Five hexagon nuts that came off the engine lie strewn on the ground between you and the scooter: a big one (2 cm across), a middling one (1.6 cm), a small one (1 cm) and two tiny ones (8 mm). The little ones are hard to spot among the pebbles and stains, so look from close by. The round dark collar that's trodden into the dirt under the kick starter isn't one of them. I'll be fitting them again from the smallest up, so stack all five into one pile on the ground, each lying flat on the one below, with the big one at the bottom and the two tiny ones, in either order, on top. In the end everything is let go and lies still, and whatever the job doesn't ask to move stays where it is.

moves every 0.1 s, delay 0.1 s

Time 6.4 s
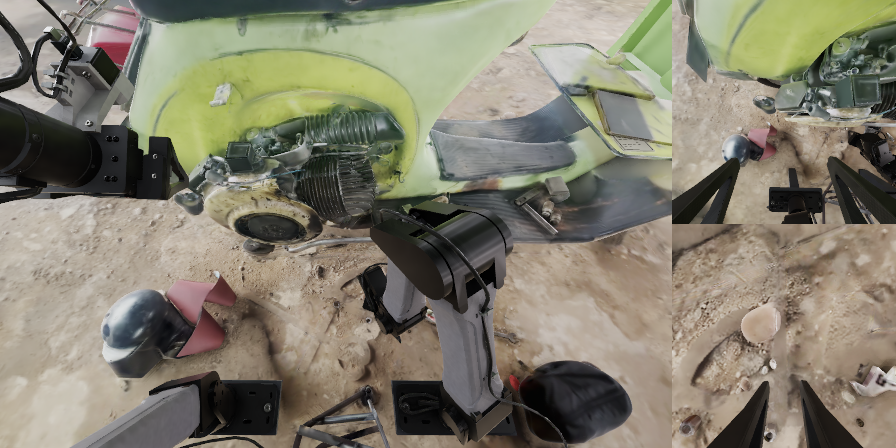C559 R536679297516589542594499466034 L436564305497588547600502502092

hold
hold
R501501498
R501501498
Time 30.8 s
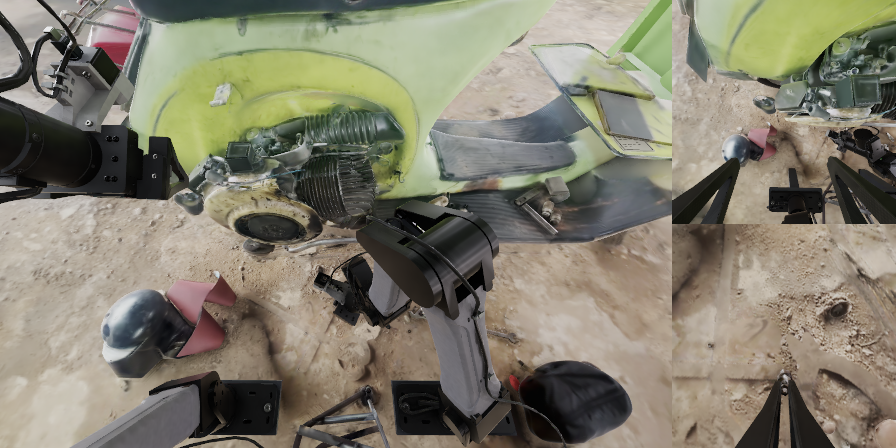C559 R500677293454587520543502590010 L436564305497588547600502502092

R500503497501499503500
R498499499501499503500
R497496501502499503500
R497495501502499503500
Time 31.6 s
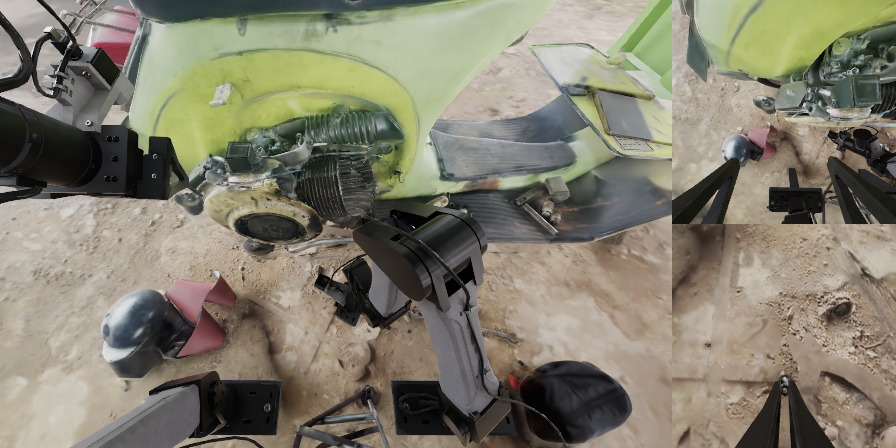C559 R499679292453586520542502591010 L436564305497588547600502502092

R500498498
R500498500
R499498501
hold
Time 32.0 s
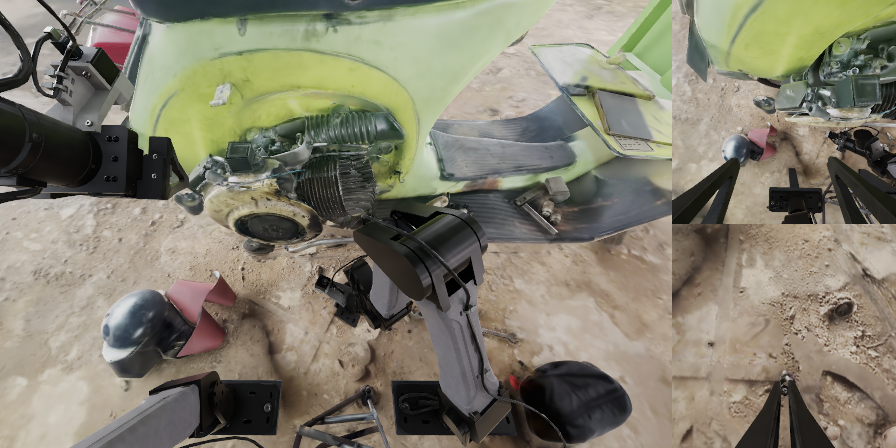C559 R500679292452586520542503591010 L436564305497588547600502502092

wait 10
R500502501
R500505501
R500505501
R500505501
R501506501
R501506501
R501506500
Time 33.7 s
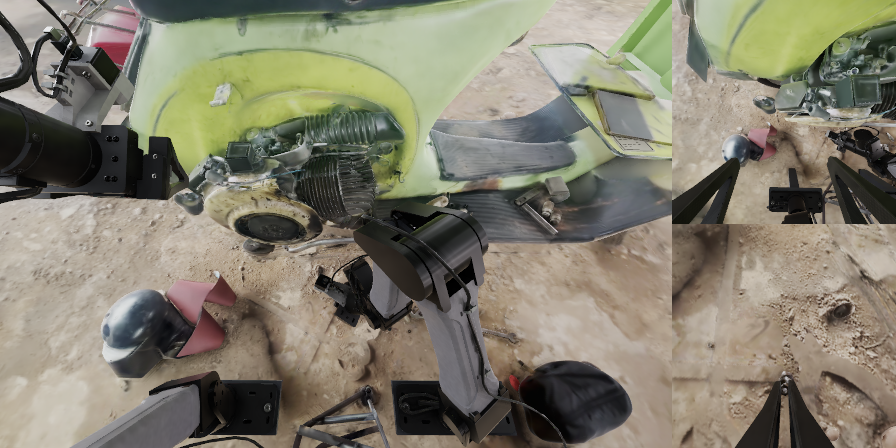C559 R499678292452585520542503591010 L436564305497588547600502502092

R501506499
R501505499
R500504500
R499501502
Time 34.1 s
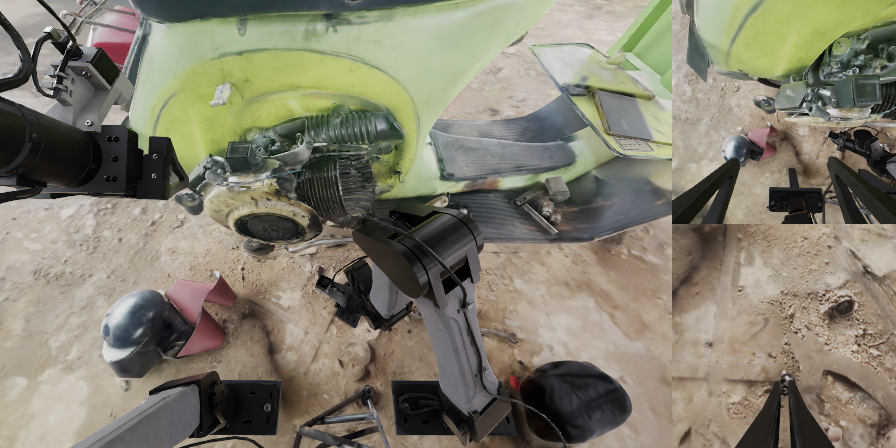C559 R500680292452586520542503591010 L436564305497588547600502502092

R499500502
hold
hold
hold
R500500500499500500525
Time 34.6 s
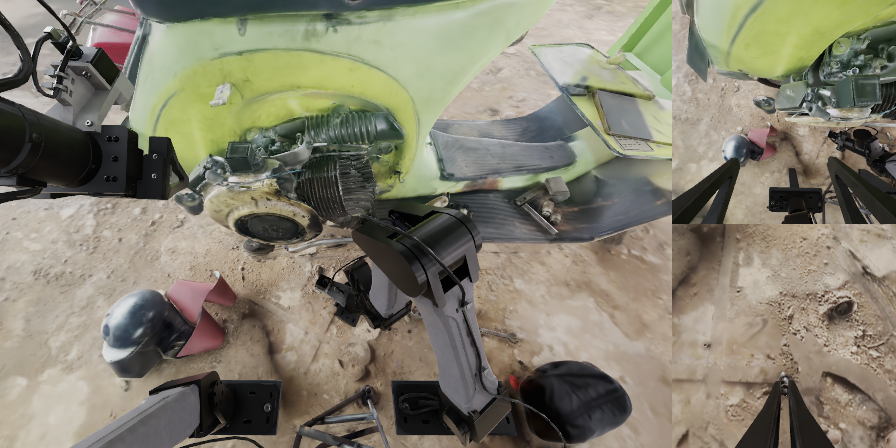C559 R500680292452585520542503590010 L436564305497588547600502502092

R500500500499500500525
R500500499499499499516
R501501498
R501501497
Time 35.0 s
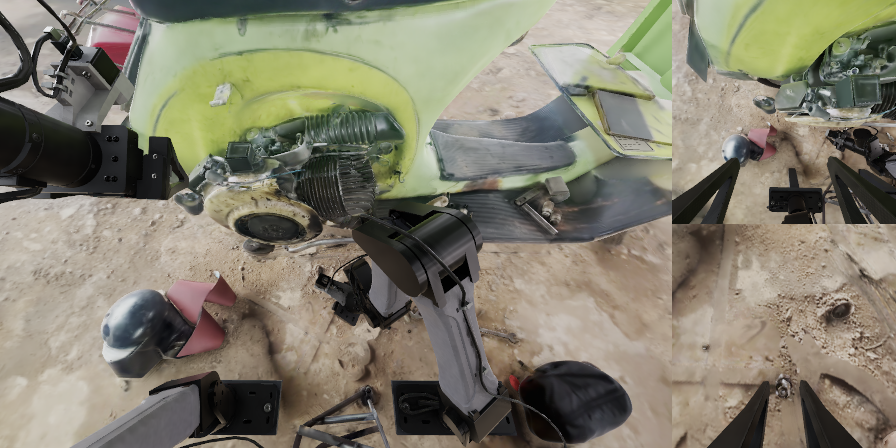C559 R499679293452585520543503590034 L436564305497588547600502502092

R501501497
R501494497
R500487499
R499479500
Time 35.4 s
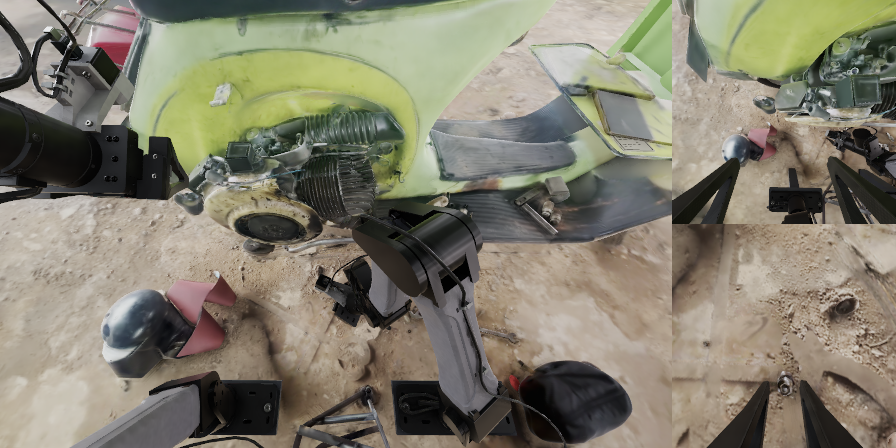C559 R500680292453587518542504591034 L436564305497588547600502502092

R498472502
R493478493501501500500
R489487482499503498500
R481498471497505495500
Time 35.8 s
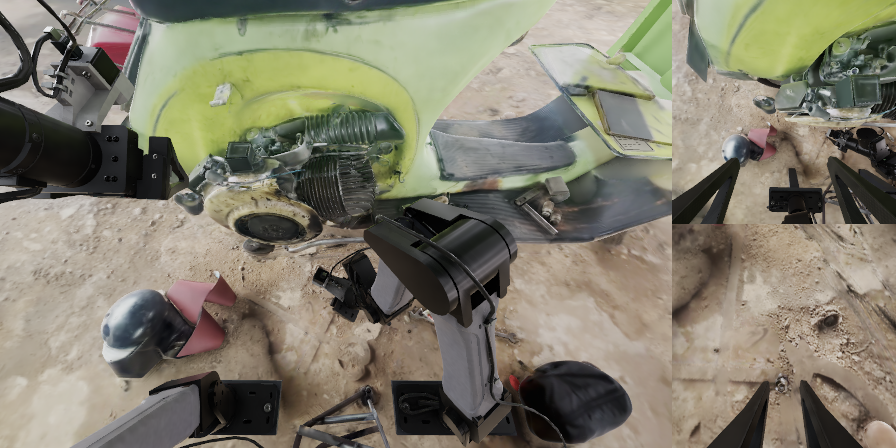C559 R498673293451585520542502591034 L436564305497588547600502502092

R475503468497508492500
R476503475499511492500
R477504481500515492500
R477504487501516493500
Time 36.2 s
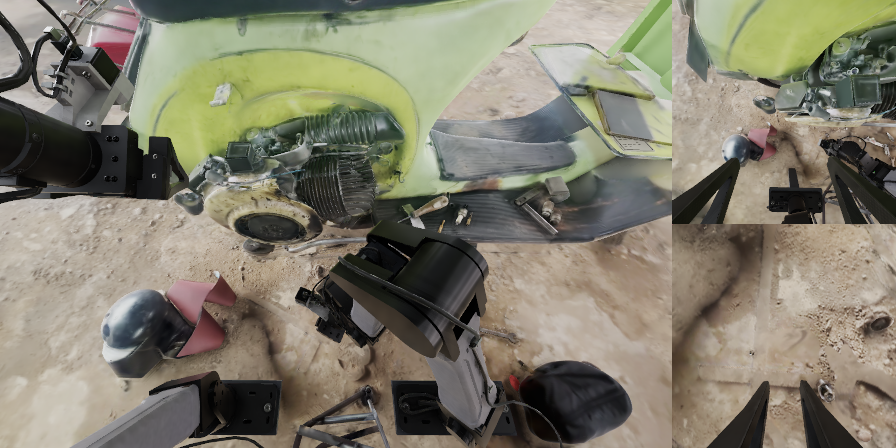C559 R489675281457589515541504591034 L436564305497588547600502502092

R478505489501516494500
R487507491500514494500
R495512493500514493500
R501515495500512493500
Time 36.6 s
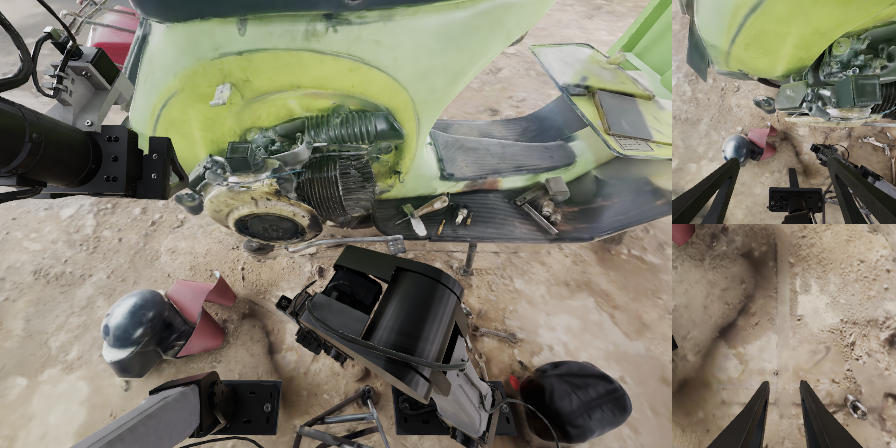C559 R479675276461590518549503587034 L436564305497588547600502502092

R501516495500510493500
R500513496501508494500
R499511498502507495500
R501511499502506496500
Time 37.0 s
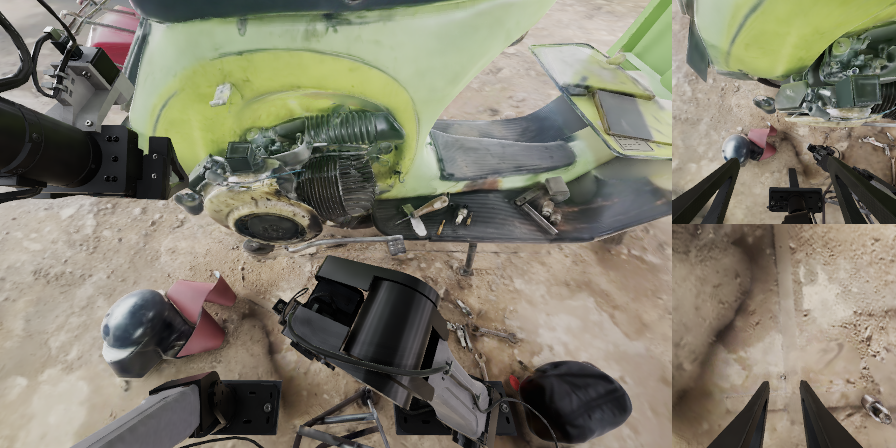C559 R478679273465592519553503585034 L436564305497588547600502502092

R504512501502505496500
R505513502503505496500
R504512503503504497500
R502508503504503498500
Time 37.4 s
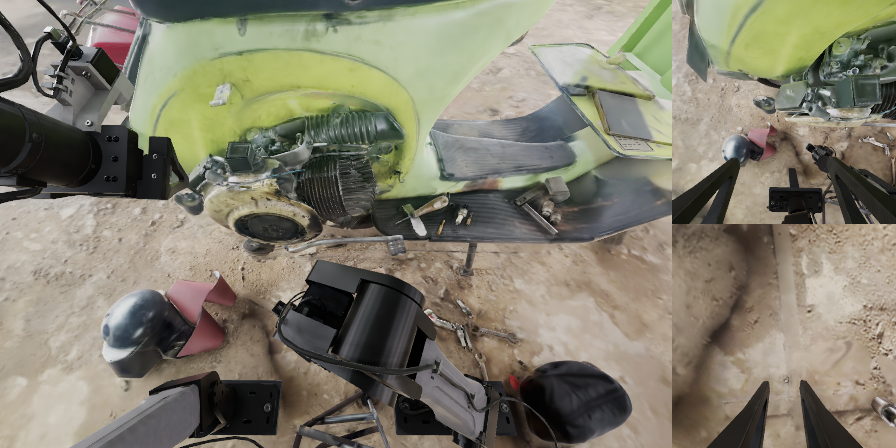C559 R478682272468593518555503583034 L436564305497588547600502502092

R500504504504503499500
R499501505504503500500
R498501505504503500500
R498501505504503500500
R498501505504503500500
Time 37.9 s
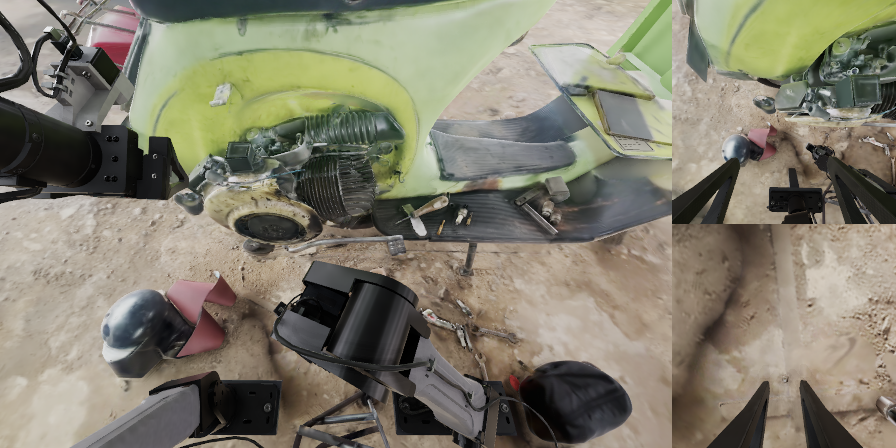C559 R479683272469593519556502583034 L436564305497588547600502502092

R499501504504502500500
R499500503503502500500
R499500502
hold
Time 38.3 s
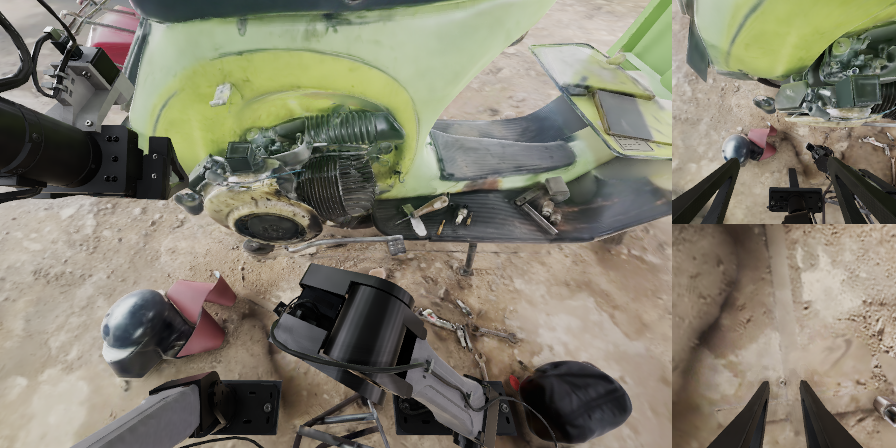C559 R479683273469593522557499582034 L436564305497588547600502502092

hold
hold
hold
R499503498499499500491
R498505497499498500491
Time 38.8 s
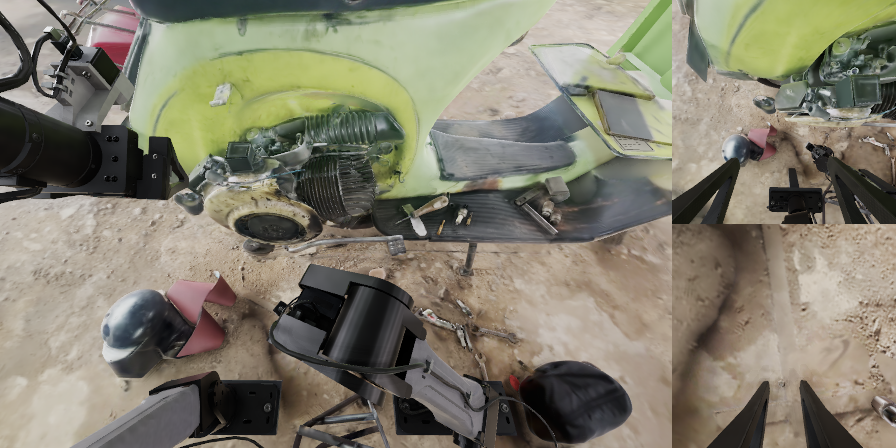C559 R479683273470592523558499582031 L436564305497588547600502502092

R498505497499498500494
R499505498
R499504498499499499500
R498503499
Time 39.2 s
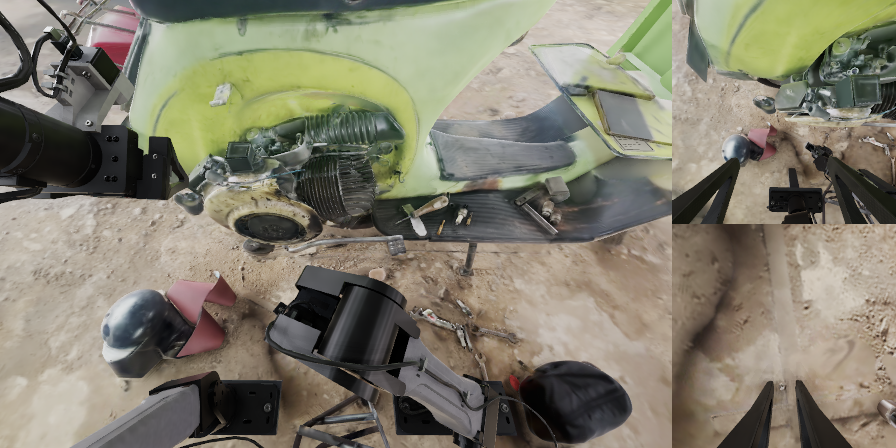C559 R478685273470593522557499582025 L436564305497588547600502502092

R499502498
R502502497
R504502497
R504502497
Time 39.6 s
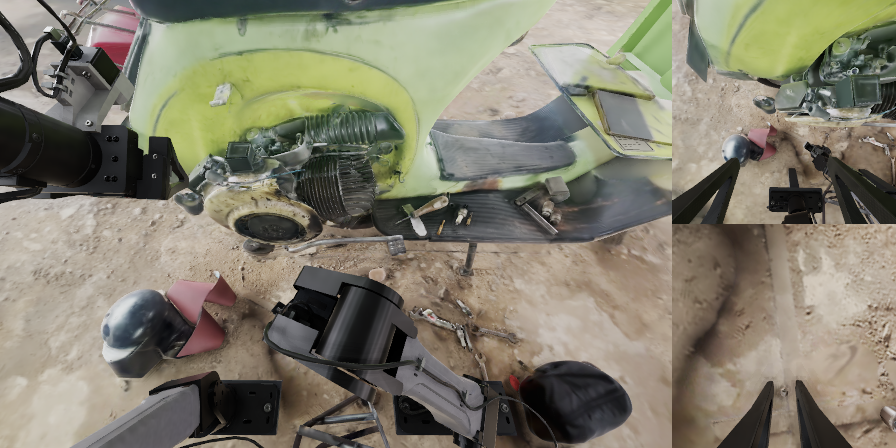C559 R477685274469592523557499582025 L436564305497588547600502502092

R504502497
R504502497
R504502497
R504502497
R504502497
R503502497
R502501498
R502501498
hold
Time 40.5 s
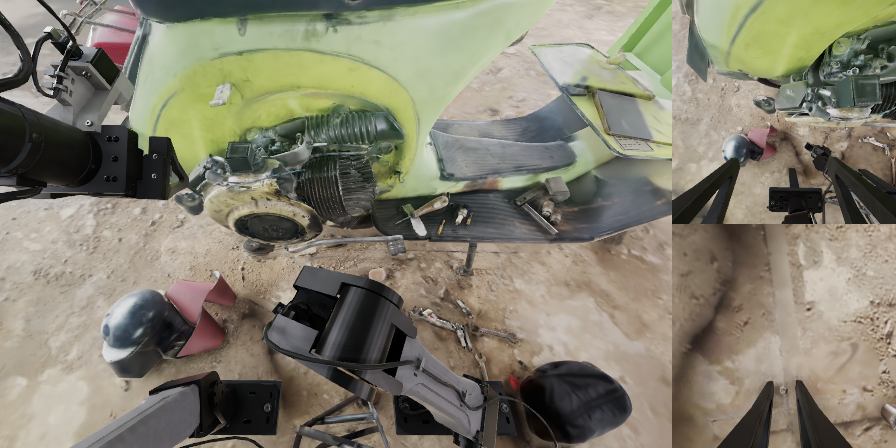C559 R478685273470593522557499582025 L436564305497588547600502502092

hold
hold
R500500500500499500481
R500500500500499500481
R500500500500499500491
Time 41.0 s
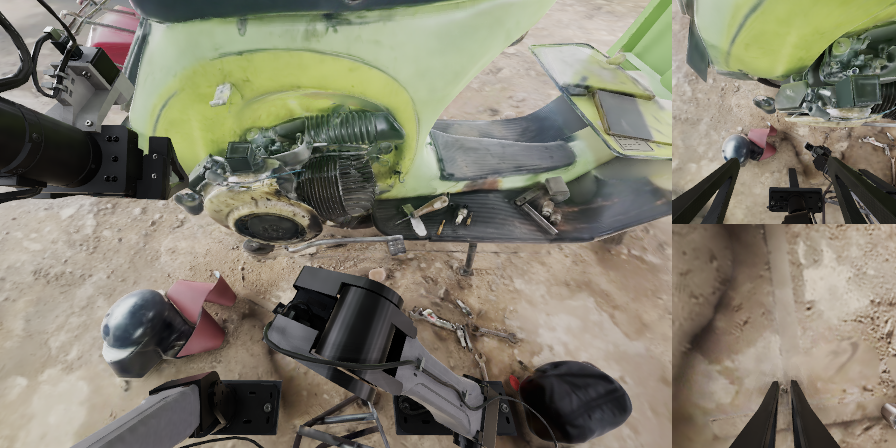C559 R478685273471593522557499582008 L436564305497588547600502502092

hold
hold
hold
R500494500
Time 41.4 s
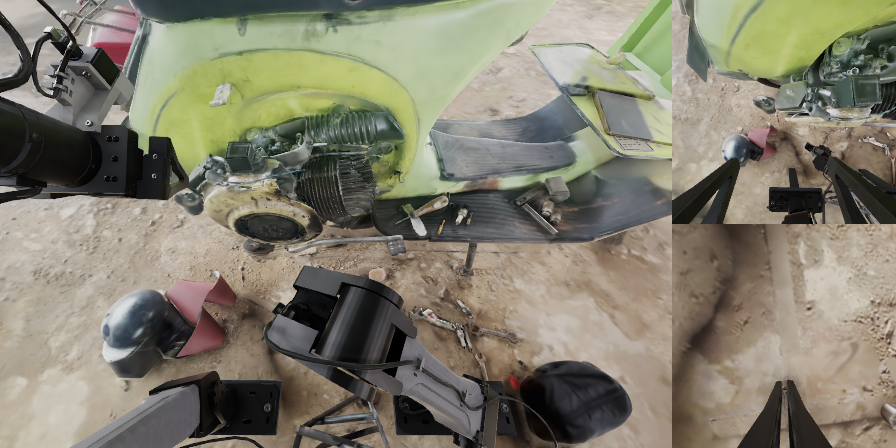C559 R478685273471593522557498582008 L436564305497588547600502502092

R500488500
R500481500
R499475500
R501467506
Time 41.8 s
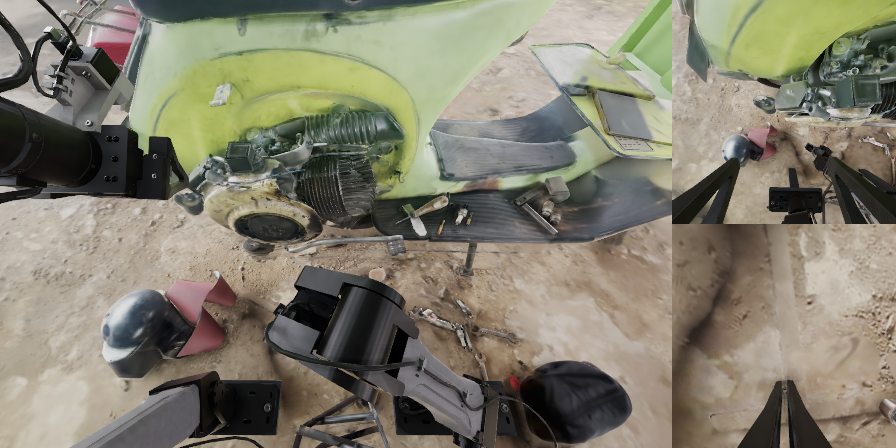C559 R480684272473594521556498583008 L436564305497588547600502502092

R501463511501501503500
R513469520501501503500
R523476529
R529483531
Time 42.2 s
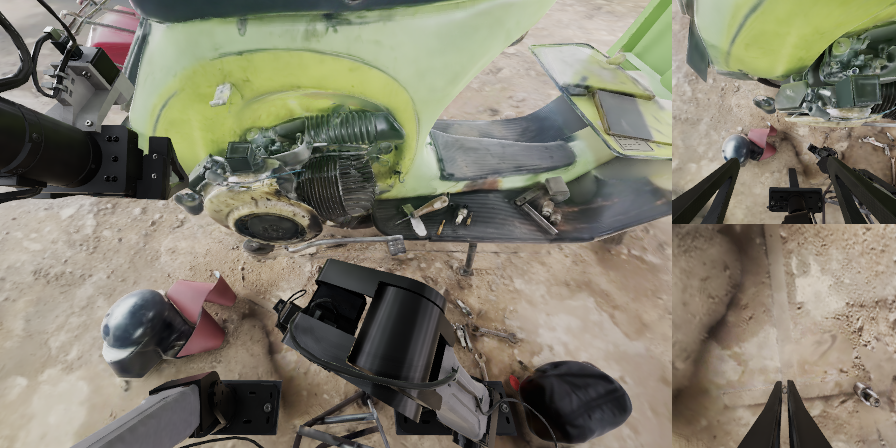C559 R483677276472594521557499582007 L436564305497588547600502502092

R528486531
R522485529502497503500
R518485528503497504500
R512485523503497504500
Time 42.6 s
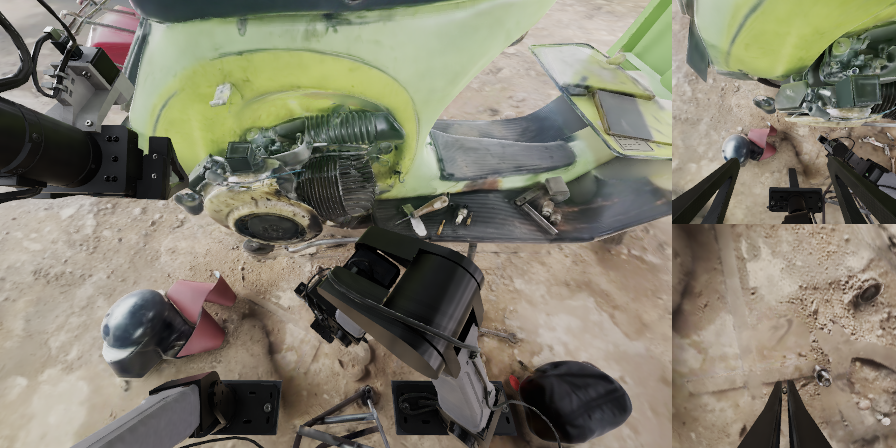C559 R493677284474595520559499581007 L436564305497588547600502502092

R508488519503496504500
R505489518503497505500
R505491517503498504500
R504492516503499504500
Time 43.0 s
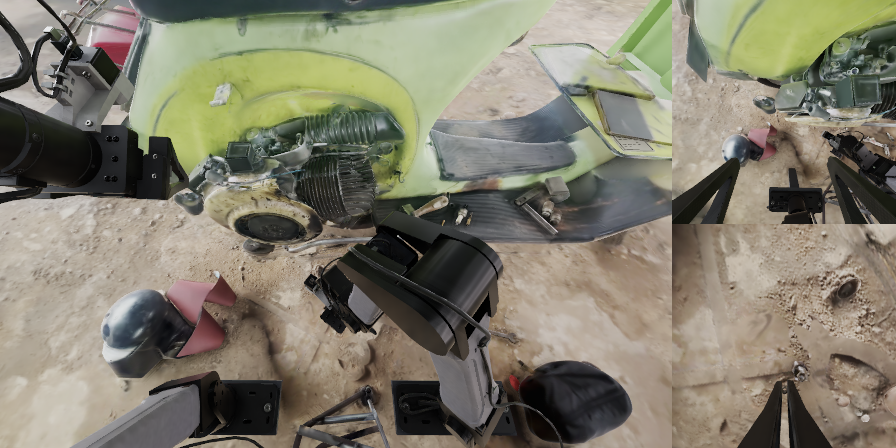C559 R499676289474594519558499582007 L436564305497588547600502502092

R502493514503498504500
R499492511503499504500
R498496509503499504500
R496499508503500504500
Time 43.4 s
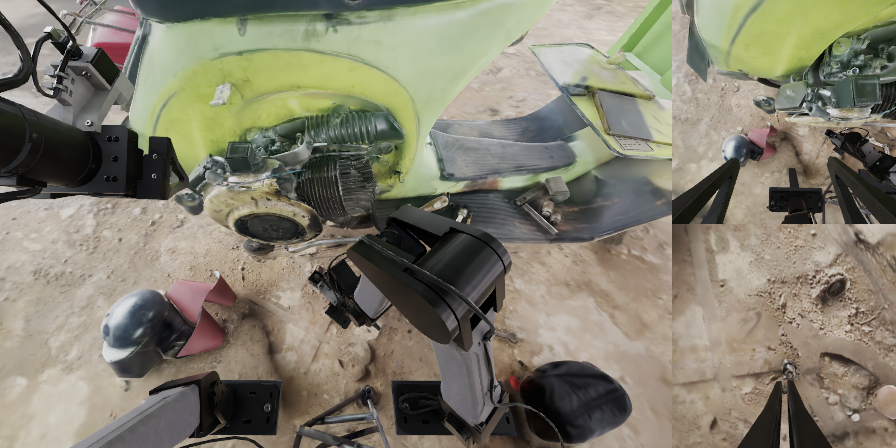C559 R501676290473594519557499582007 L436564305497588547600502502092

R497502508502500504500
R498504507502501503500
R498501508502501503500
R496498509503501504500
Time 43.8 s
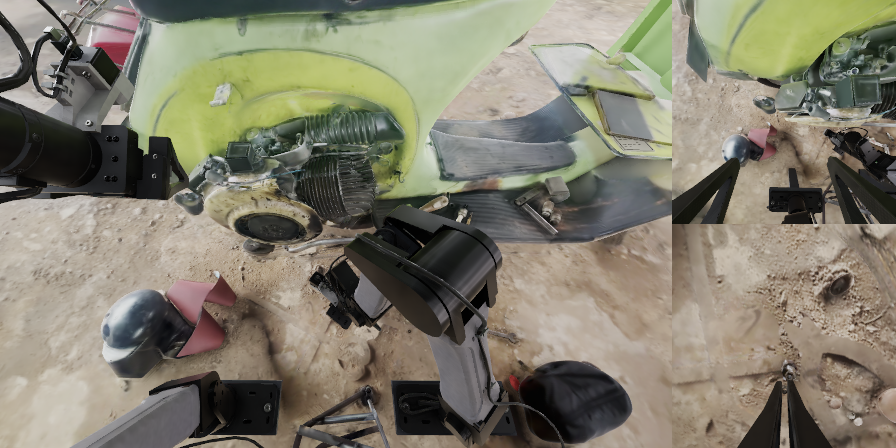C559 R501678290473594519556500583007 L436564305497588547600502502092

R495495510503501504500
R495496509503501504500
R496496508502501503500
R496496508502501503500
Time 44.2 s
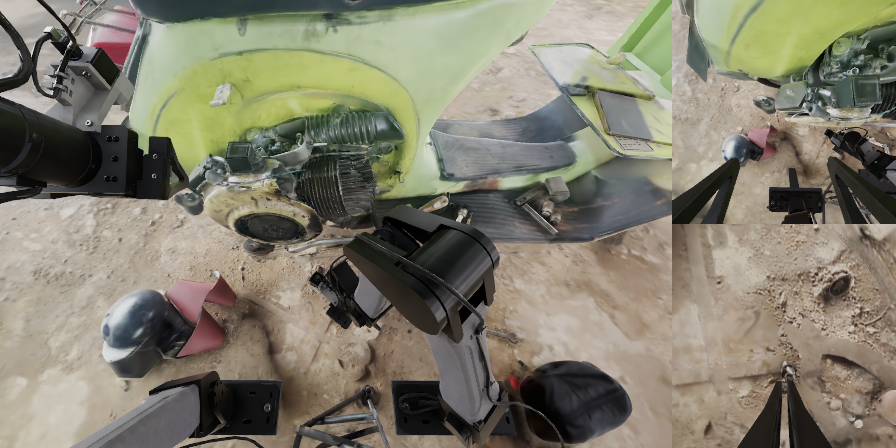C559 R501678291472594520556499583007 L436564305497588547600502502092

R497497507502501503500
R497497506
R497498504
R498499501
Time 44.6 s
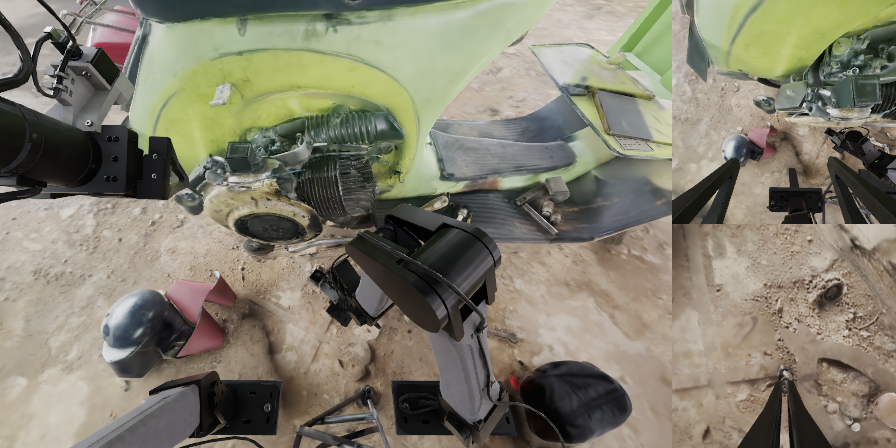C559 R500678292470593521557499582007 L436564305497588547600502502092

hold
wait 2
R500503499499500499500
R500506500
R500507500
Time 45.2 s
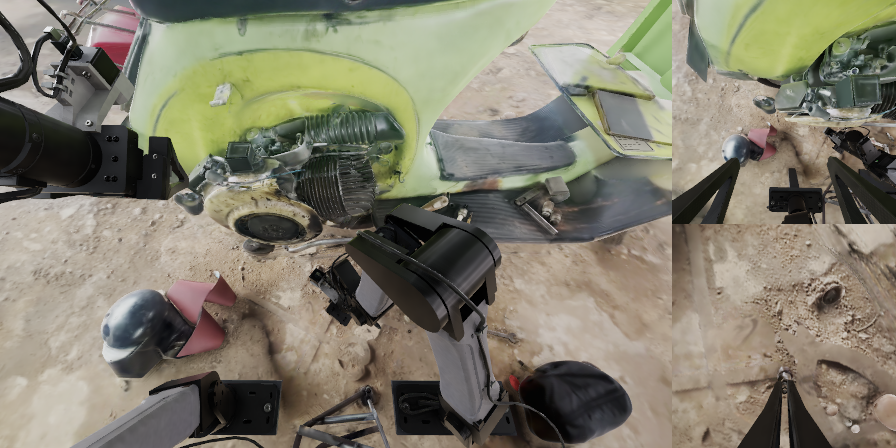C559 R500678292470593521557500582007 L436564305497588547600502502092

R499505501
R497501503
R496499505
R496499504
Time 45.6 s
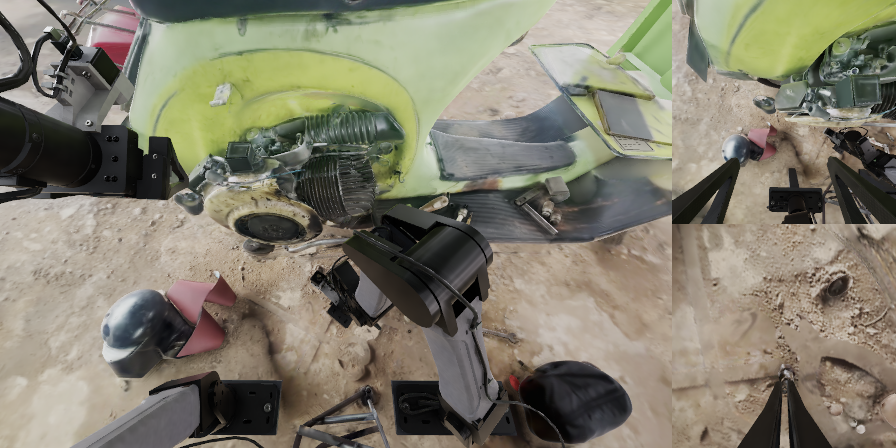C559 R501679291471594520557500582007 L436564305497588547600502502092

R497499504
R497499503
hold
hold
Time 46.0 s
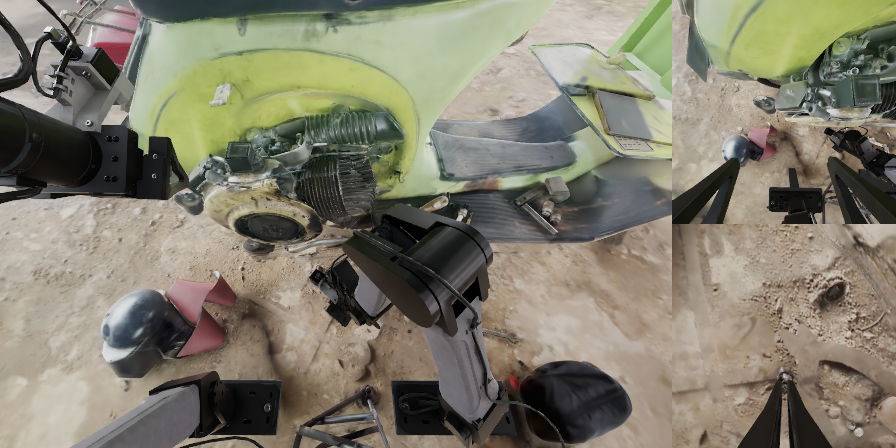C559 R500679293470593521557500582007 L436564305497588547600502502092

hold
hold
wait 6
R501501499499500499526
R501501499499500499526
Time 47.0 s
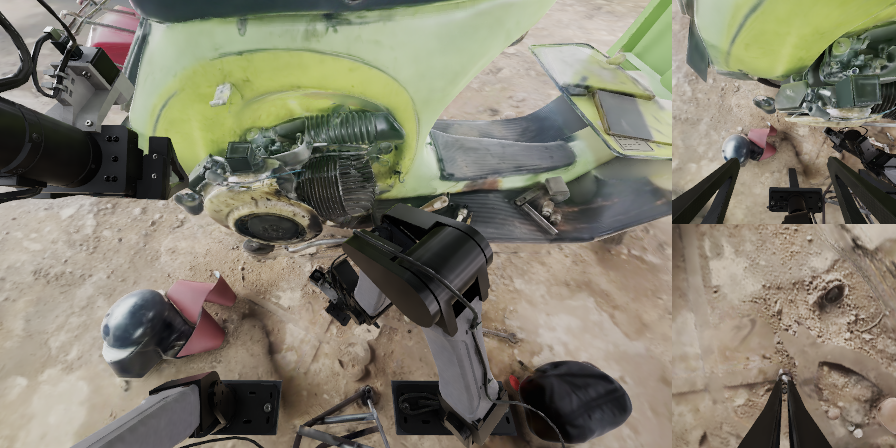C559 R500679293470593521557500582016 L436564305497588547600502502092

R501501499499500499516
R502501498
R503501497
R502501498
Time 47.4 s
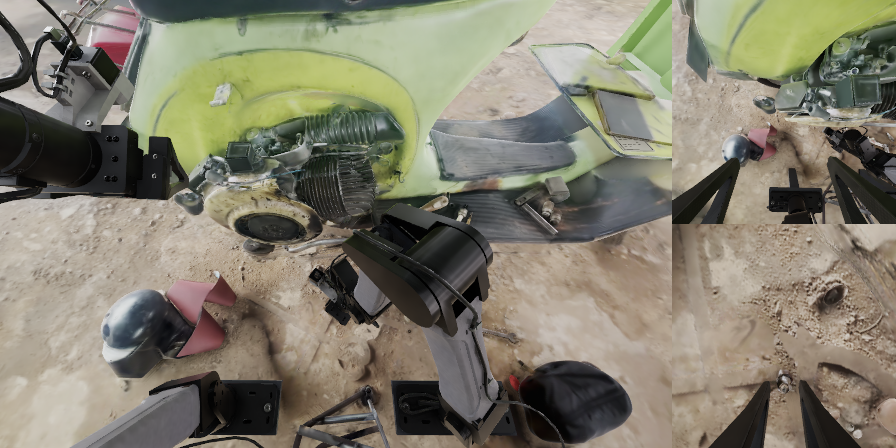C559 R500679293470593521557500582032 L436564305497588547600502502092

R501494499
R501487500
R500480501
R498472503
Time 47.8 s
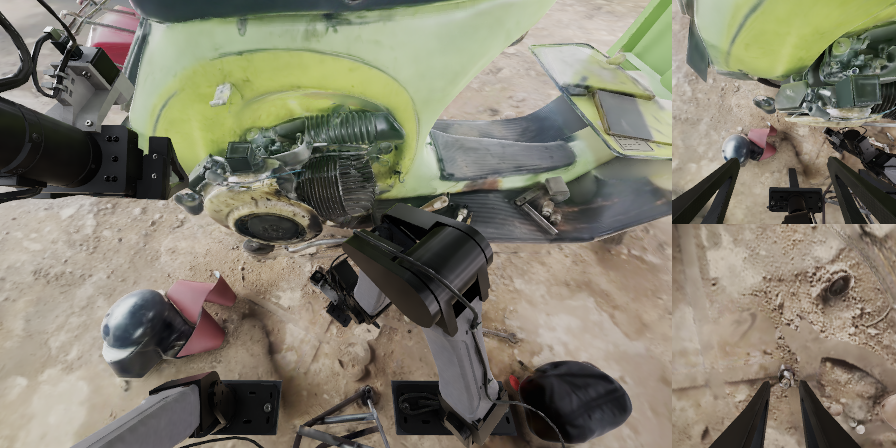C559 R501679291472594518557501582032 L436564305497588547600502502092

R504472501503501502500
R514478494
R529490484500503499500
R539496480499505499500
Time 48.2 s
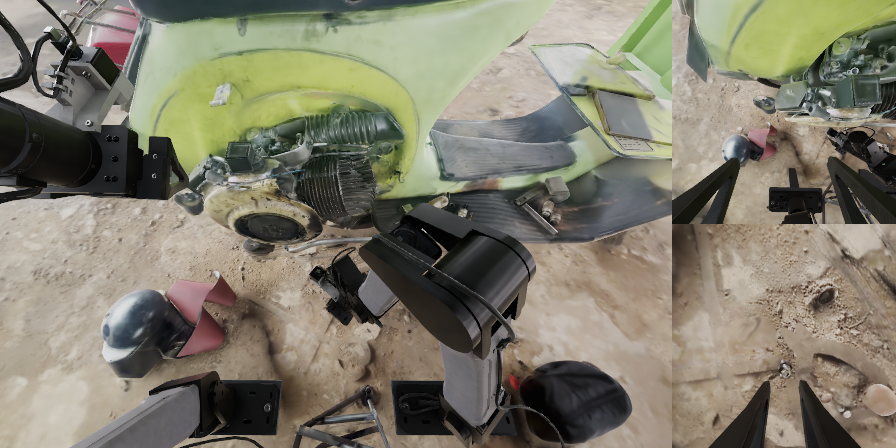C559 R502673291471594520557500582032 L436564305497588547600502502092

R532496485501504500500
R529494491504504502500
R526492496506504504500
R527492497507504504500
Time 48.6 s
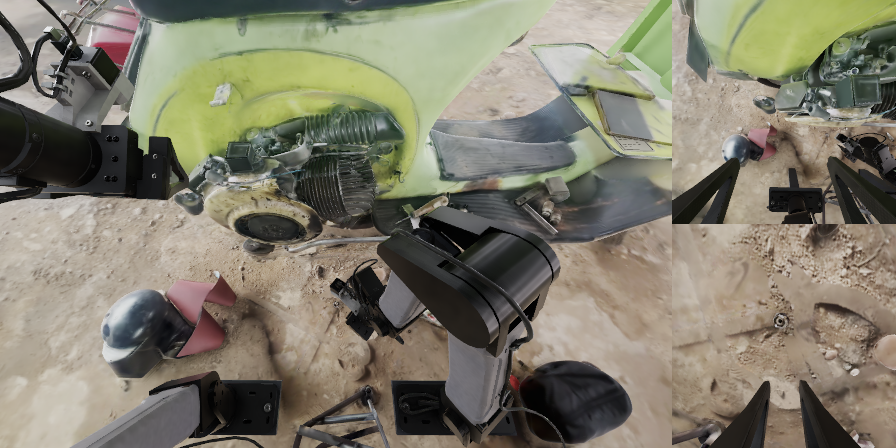C559 R517675282478596516564502577032 L436564305497588547600502502092

R530493497506504504500
R529493499507503504500
R529494499507503504500
R530496498506502503500
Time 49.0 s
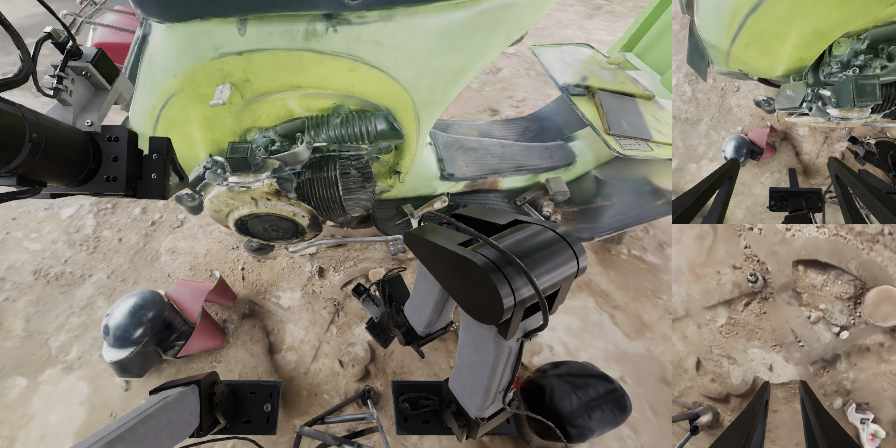C559 R529675280479596519571501571032 L436564305497588547600502502092

R533499494505501502500
R533501492504500501500
R532502492503499501500
R528502494504498501500
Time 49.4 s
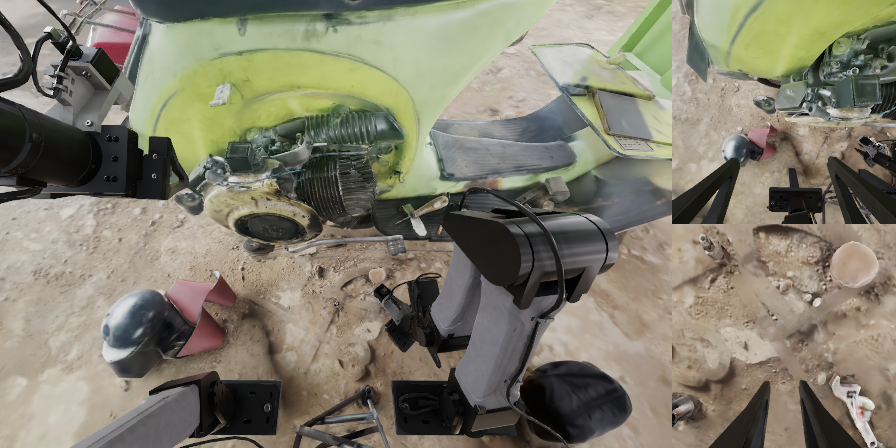C559 R541676278481596521576501565032 L436564305497588547600502502092

R524502495504497501500
R516501494503495501500
R509504494503494501500
R504506496502494502500
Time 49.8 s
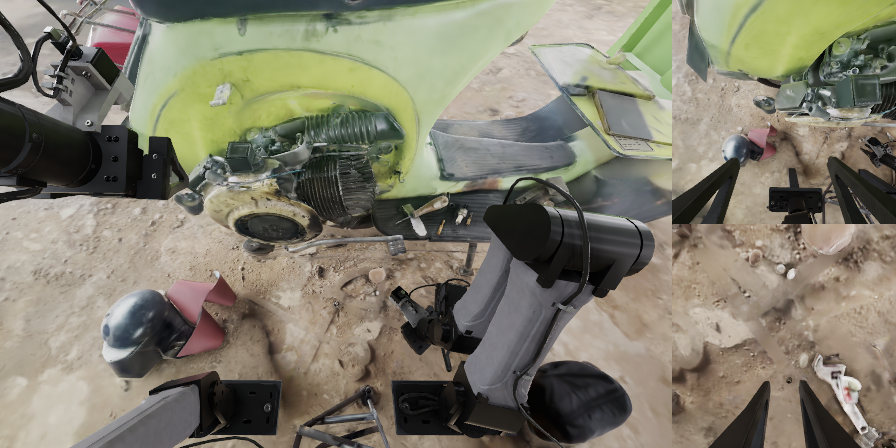C559 R550678277482596522578500562032 L436564305497588547600502502092

R503508496502496502500
R503506502504497501500
R503503506505497501500
R501503506505497501500
